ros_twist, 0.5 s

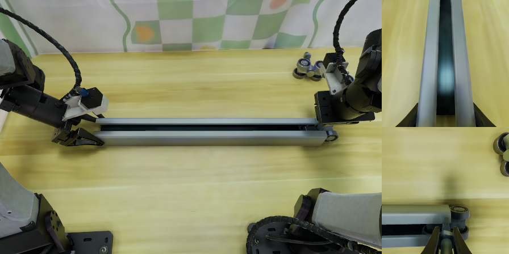R 241 -328 71, 35 -7 -93, -2 -100 7, 18. L 252 177 26, -3 -71 -70, -100 3 1, 55. Camera -87 -3 554, 54 -4 -84, -5 -100 2

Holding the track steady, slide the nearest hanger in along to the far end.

right_twist: {linear: {x: 0.001, y: 0.027, z: -0.001}, angular: {x: 0.01, y: 0.00, z: 0.00}}
right_gripper: {position: 0.014}
left_twist: {linear: {x: 0.000, y: 0.000, z: 0.000}, angular: {x: 0.00, y: 0.00, z: 0.00}}
left_gripper: {position: 0.013}
